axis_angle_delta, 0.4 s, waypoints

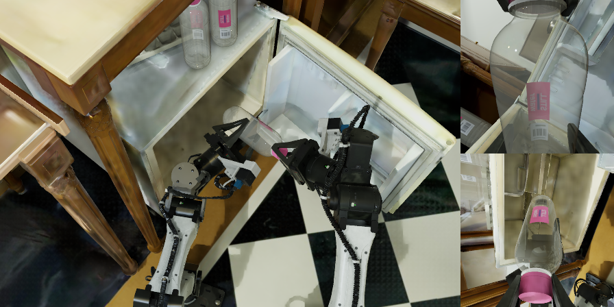R 264 26 435, 32 85 -42, 1 -44 -90, 30. L 317 108 386, 80 -54 26, -3 -47 -88, 55. Camera -199 -26 1325, 43 15 -89, 33 -94 0

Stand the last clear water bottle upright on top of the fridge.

right rotation: -0.62 -0.62 -0.48 0.2; gripper: 0.0
left position: -0.1 0.0 0.3; rotation: 0.13 -0.99 -0.03 1.0; gripper: 1.4
